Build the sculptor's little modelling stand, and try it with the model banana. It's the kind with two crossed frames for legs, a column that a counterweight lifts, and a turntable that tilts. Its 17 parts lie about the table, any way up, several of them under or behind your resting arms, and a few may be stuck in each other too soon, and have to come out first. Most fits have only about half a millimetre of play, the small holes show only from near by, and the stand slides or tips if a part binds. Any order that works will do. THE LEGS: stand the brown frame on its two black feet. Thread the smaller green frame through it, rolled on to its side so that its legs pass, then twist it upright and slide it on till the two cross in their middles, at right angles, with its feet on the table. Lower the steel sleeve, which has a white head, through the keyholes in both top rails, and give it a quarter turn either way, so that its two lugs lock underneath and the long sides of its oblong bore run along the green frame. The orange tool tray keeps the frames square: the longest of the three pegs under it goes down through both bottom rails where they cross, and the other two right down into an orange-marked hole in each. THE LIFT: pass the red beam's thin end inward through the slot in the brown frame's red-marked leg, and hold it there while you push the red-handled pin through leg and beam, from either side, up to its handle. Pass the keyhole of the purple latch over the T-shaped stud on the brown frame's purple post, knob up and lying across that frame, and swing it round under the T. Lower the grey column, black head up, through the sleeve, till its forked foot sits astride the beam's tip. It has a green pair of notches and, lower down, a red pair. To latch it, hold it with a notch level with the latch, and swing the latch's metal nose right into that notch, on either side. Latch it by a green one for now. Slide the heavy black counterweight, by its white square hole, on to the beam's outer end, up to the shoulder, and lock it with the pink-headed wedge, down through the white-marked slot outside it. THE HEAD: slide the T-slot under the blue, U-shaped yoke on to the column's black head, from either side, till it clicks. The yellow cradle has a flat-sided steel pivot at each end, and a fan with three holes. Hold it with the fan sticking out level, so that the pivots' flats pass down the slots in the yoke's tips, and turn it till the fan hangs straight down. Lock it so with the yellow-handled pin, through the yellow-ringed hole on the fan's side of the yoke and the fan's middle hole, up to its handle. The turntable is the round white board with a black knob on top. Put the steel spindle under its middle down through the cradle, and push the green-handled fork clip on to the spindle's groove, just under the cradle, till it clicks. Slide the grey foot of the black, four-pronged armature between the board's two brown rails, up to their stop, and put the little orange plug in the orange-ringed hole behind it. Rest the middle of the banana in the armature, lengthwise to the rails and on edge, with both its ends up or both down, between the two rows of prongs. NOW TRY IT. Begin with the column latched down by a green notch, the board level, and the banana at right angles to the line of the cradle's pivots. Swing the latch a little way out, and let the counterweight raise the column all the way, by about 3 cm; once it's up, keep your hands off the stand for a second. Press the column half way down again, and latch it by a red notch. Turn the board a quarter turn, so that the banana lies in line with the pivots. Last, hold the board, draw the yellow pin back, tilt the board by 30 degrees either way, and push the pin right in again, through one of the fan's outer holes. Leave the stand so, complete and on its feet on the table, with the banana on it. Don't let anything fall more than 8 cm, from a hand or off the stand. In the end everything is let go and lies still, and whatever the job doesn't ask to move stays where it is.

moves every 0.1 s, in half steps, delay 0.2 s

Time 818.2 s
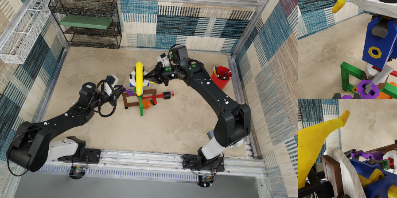C560 R499670376415549516549587492001 L473693375574523563565498424013

L512500497502514504490
L512500497502510504490
L512500497502510504490
L512500497502510504490
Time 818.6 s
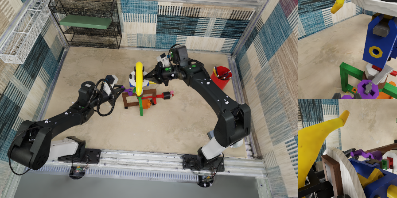C560 R499670376415549516549587492001 L473693376576523561563498422013

L512500495500508504490
L510500495500508502490
L509500493498506500490
L509502493498506500490
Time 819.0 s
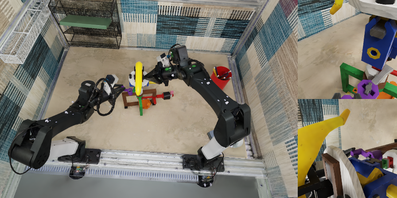C560 R499670376414549516549587492001 L473693376576523560562500422013

L507502493
L507502493
L507502493
L506502494
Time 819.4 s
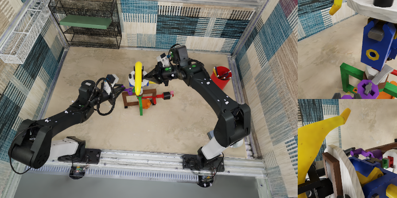C560 R499670376414549517548587492001 L473693376576524560562501421013

L504502496
L504502496
L504502496
L504502496
L504502496
L504502496
L504502496
L502502496
L504502496
L502502496
R500502500 L502502496
R500504500 L502502496
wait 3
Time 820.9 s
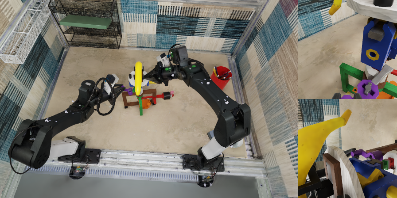C560 R499670376414549517548587493001 L473693376576524560561501421013

R500504498
hold
hold
hold
hold
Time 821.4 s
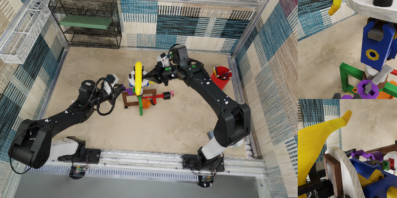C560 R499670376414548517548587493001 L473693376577524560561501421013

hold
hold
L502504498
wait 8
R502504498
hold
hold
hold
hold
hold
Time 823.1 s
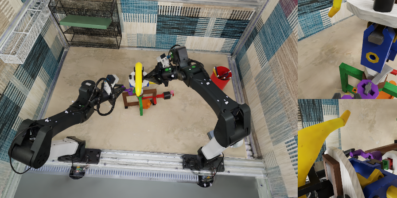C560 R499671376414549517548587493001 L473693376577523559561501421013

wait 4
R500496502502500500507
R500494502502500500507
R500494502500500500505
R498492502
R498492502
